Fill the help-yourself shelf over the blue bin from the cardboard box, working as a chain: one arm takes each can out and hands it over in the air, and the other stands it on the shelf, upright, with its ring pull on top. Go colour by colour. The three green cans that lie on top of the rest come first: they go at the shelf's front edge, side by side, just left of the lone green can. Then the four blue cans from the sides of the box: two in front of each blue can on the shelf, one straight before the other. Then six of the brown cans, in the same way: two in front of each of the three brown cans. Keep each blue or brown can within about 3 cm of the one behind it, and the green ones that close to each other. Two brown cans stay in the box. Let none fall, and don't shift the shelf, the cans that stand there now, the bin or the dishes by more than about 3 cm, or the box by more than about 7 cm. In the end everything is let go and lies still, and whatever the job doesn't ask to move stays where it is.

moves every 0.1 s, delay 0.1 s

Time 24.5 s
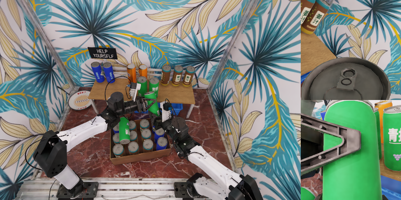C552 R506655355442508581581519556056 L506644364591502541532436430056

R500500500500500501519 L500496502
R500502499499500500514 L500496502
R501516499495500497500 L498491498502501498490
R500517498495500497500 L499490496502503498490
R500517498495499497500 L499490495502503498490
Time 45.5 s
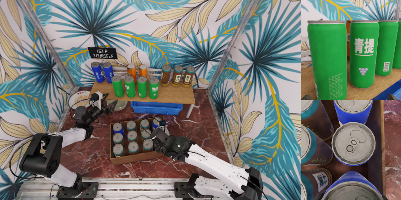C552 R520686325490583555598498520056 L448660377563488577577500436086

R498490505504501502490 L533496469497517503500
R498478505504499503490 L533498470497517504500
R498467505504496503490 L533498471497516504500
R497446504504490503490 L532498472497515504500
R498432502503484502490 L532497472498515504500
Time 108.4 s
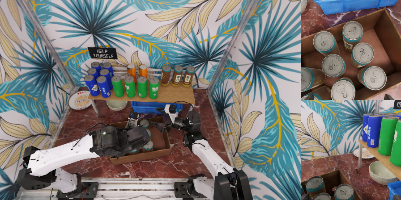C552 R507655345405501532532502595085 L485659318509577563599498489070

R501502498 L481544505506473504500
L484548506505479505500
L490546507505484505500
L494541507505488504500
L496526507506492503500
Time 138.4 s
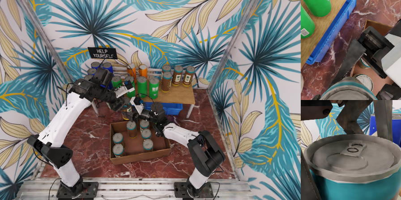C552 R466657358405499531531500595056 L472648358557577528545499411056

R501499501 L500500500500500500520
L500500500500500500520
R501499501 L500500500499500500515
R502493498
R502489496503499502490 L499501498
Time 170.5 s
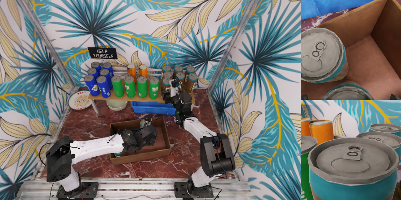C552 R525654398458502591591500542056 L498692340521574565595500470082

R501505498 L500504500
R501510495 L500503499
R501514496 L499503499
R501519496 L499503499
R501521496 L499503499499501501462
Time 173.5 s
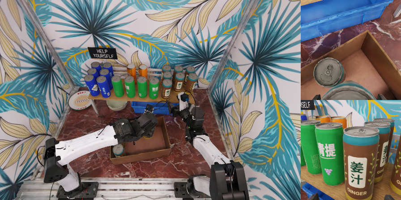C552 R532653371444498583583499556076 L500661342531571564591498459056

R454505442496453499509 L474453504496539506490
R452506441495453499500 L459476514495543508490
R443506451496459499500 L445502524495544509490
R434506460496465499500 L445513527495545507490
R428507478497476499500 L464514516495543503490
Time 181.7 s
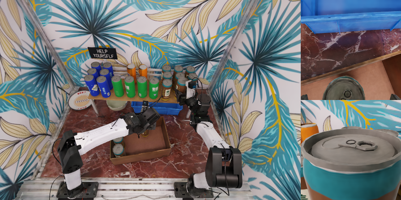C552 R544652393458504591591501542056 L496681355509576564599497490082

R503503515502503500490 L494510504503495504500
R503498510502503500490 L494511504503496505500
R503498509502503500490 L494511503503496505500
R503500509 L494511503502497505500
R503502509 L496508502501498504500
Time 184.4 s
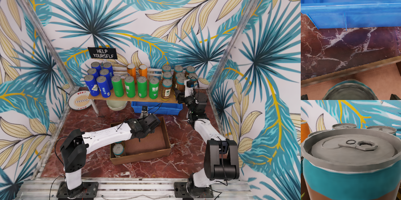C552 R544653397461502592592500539056 L494693355502574567600501495082

R500525499 L502504501
R500532498 L502505501
R500529496 L501505500
R500520496 L501505500
R500511495 L501504500500500500462
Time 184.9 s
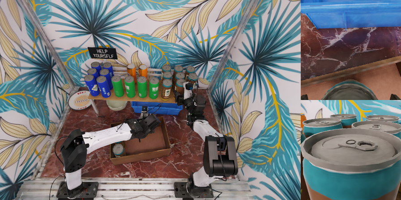C552 R544659398461502592592500539056 L494693355503574567600501495082

R500508495 L501502500500500500462
R500509495 L501502501500500500480
R500511495 L500502500500500500489
R500511496 L500502500500500500489
R500507498 L500502500500500500489
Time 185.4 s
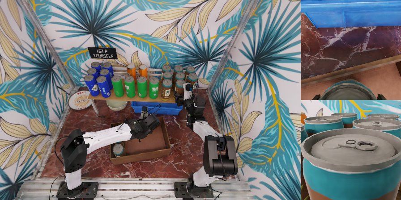C552 R544659397461501592592500539056 L494693355503574567600500495056

R500507498
R500507499
R500507499497500500514 L500479500
R500506499497500500513 L500457500
R500507499497500500510 L500457500
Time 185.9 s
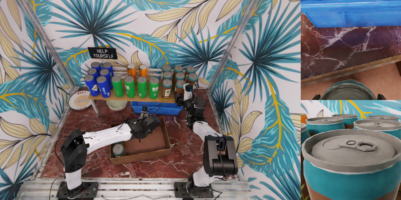C552 R544659397461499592592499539063 L494693355503575566600501494056

R500509500496500500500 L501460503
R504509490496500500500 L499472503503499498490
R508509480496500500500 L498479502503499499490
R513507464496499500500 L500477504504499498490
R519503454497498500500 L502476505505499497490
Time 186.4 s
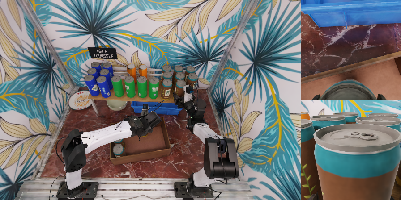C552 R545660393461500592592499539068 L494689354502577564600503493056

R505500445497487500500 L502465505505502496490
R488499439497476500500 L501458505504505497490
R462501442495466500518 L500441503503512498490
R446504444494460500518 L499425500503518498490
R435507448492457500509 L497416499502525497490
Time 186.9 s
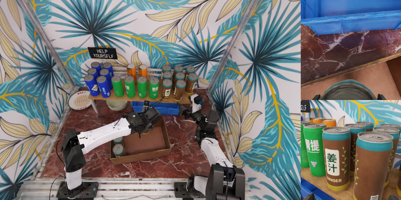C552 R546653371446496584584496554081 L496679356506576564599503487056

R432510448491457500500 L496414497502531497490
R428511451490459500500 L492426495501536498490
R427509454491461500500 L489440493501539500490
R429510468492470500500 L476461493500543501490
R433509482493479499500 L466474493500545500490
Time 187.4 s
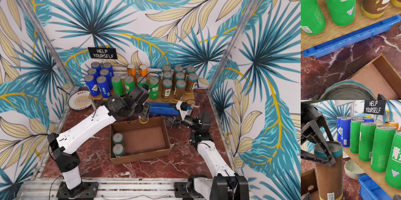C552 R518652351411498546546496589085 L492653358530575559589500455056

R438510499493489499500 L459482494501547498490
R441508512495497499500 L458487493502548496490
R453508518496502499500 L472490490502544495490
R462506520498505499500 L486492486502539494490
R480502518499506499500 L502490483502530493490
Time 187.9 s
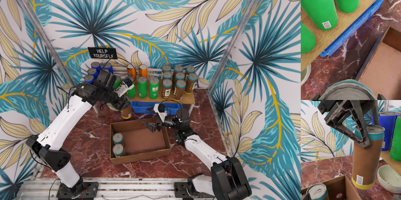C552 R493656346404501527527501596085 L469650363547579540565501424056

R491499515500505500500 L514488484502522492490
R497498512500504500500 L517486488502515491490
R497499510 L516488493502510491490
R497500508 L514489495502508492490
R497501508 L513489496501507492490
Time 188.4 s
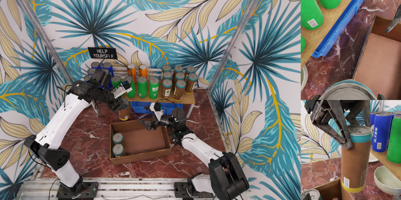C552 R490656349405500532532501595085 L469650359554578532550501413056

R497501505 L512490497501506493490
R498501503 L510491498501504494490
R499501501 L507493499501503495490
R499502500 L505496500501501497490
R500503500 L503497501
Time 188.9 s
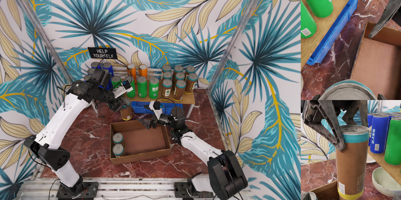C552 R489655350405500532532500595085 L471647358560575529546498411056

R500503500
R500503500
R500502500
hold
hold
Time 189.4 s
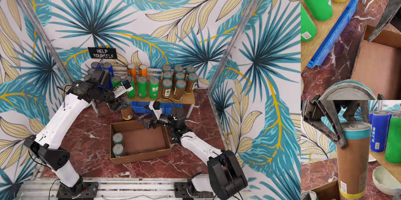C552 R489656350405501532532501595085 L472647359560574530546499411056

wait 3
R490502504
R480503508500500501500
R463504514500500502500
R453501519502501504500
R454494520503502504500
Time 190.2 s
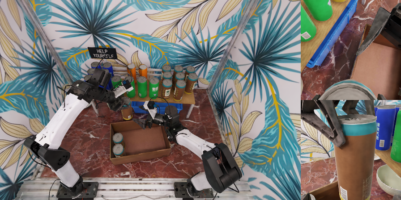C552 R479660353404504529530504595085 L472647358560574529546498411056

R461489519503503504500
R475485515504504504500
R483486512503503504500
R492491507502503503460
R497494504502502503460
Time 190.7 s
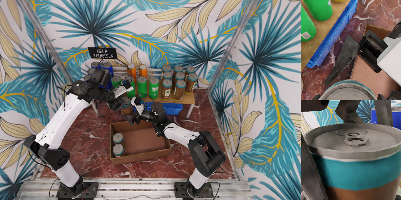C552 R466659358405502531531503595067 L472647358560574529546498411056

R500493502502502503477
R500493501502501503488
R500493501502501503488
R500493501502501503488
R500493501502501503490
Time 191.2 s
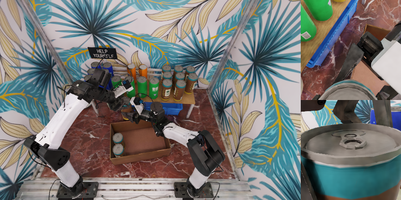C552 R466659358405502531531503595056 L472647358560574530546498411056

R500493501501501502490
R500493501
R500493501
R500493501 L500500499500500500520
R501494501 L500500500500500500520
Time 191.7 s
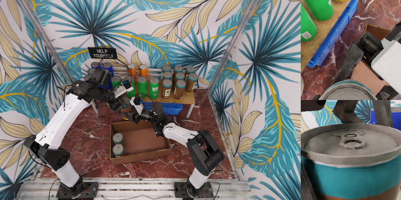C552 R466659358405502531531503595056 L472647359560574530546499411058

R501494500 L499501499499500500515
R501493498503499501490 L498505496
R500494497503498501490 L498508495496500501500
R500494497503498501490 L498508495496501501500
R500494498503499501490 L498508495497501501500
R500494498503499501490 L498508496497501502500
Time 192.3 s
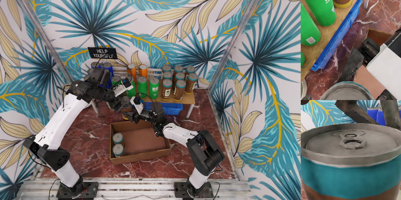C552 R466659359406502533533505594056 L472645360561572532546501411075

R500494498503499501490 L492505494497500502500
R500495498503499501490 L487500493
R500495498 L476494487
R501497499 L466488483500499500500
R512496501501502500490 L456490476501494499500
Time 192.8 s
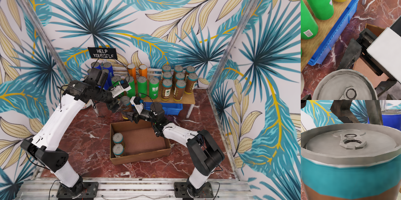C552 R466658359405500533533503594056 L468644357560574531547499412075

R523496503500505500490 L452495471502490497500
R545493506500510500490 L454502470502486496500
R565489510500514500490 L460502478504483495500
R578486512500517499490 L472502490505484495500
R581487512499518499490 L480502499504486496500
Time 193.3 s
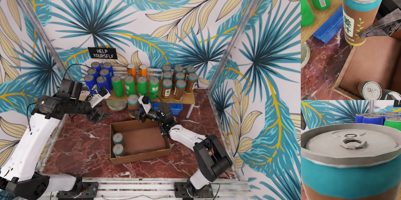C552 R480655362409498542542501591056 L449643342557571542560498420075

R579494511496518498490 L489502508503491498500
R577503510494517497490 L493503513502494499500
R576508511492517497490 L496503514501496500500
R577511511491517498490 L497504513501497501500
R576510511490516498490 L498503511501497501500
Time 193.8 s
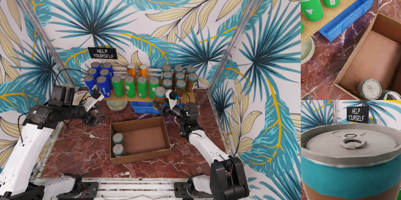C552 R514645368424494564564497576056 L446643340556568548566497425075

R575509510490516499490 L498503511
R575509511490516500490 L498504510
R574505512492516500490 L498504508
R571502519493516501490 L498504505
R569498525495517501490 L499502502
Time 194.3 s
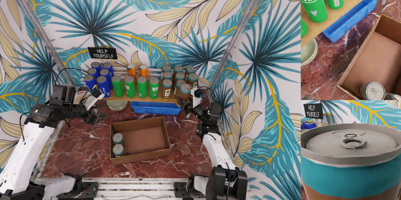C552 R550644375445498584584499555056 L445643343555568549568499427075

R551505539495516501490
R537517550494516502490
R519525547494512502490
R509525539496509501490
R504519528499506500490
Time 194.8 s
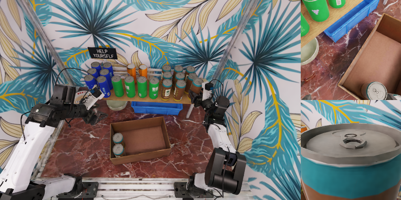C552 R563649389458502591591502542056 L445644343554568550568499427075

R503511524502505500490
R504502517503504499490
R504497511503503499490
R504493507502503500490
R504492506502502500490
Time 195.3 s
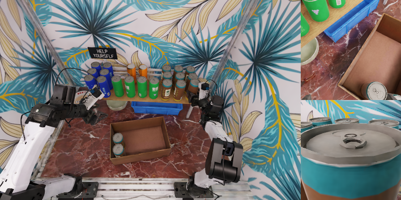C552 R563654394460503592592502540056 L445644343554568550568499427075

R503494506
R503496505
R503499504
R502503503
R501504502
